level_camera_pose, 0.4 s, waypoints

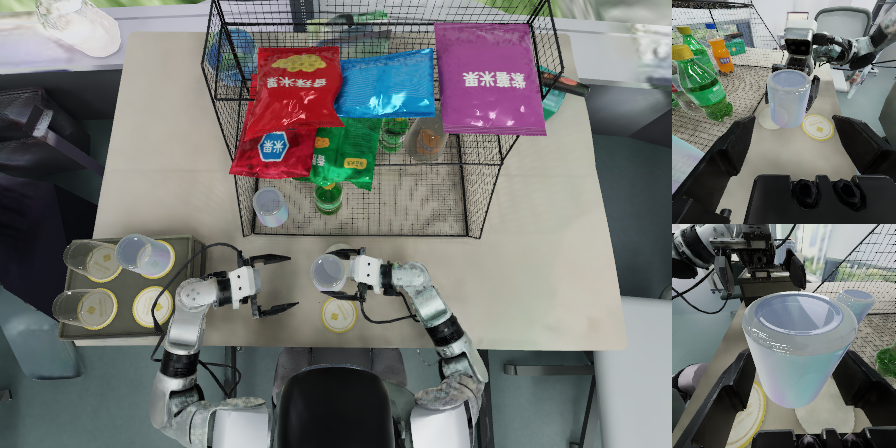R -22 761 103, -96 26 8, 8 1 100, 69. L -96 717 82, 93 30 19, 20 -2 -98, 81. Camera 843, -1 96 26, 100 1 0
R495690276404526508508501600069 L476679270593530519520498402081

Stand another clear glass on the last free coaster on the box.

R493692274404526507508502600058 L479681271594531516517499402082
